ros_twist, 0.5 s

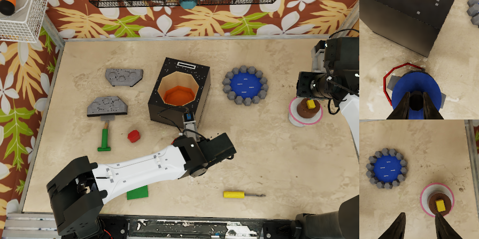R 397 -322 209, 51 -4 -86, -9 -100 0, 41. L 253 10 100, 54 8 -84, 16 -99 1, 20. Camera 3 0 866, 40 6 -91, 3 -100 -5

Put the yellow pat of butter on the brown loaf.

right_twist: {linear: {x: 0.001, y: 0.000, z: 0.005}, angular: {x: 0.00, y: -0.01, z: -0.01}}
right_gripper: {position: 0.042}
left_twist: {linear: {x: 0.000, y: -0.001, z: -0.026}, angular: {x: 0.07, y: 0.04, z: 0.00}}
left_gripper: {position: 0.000}
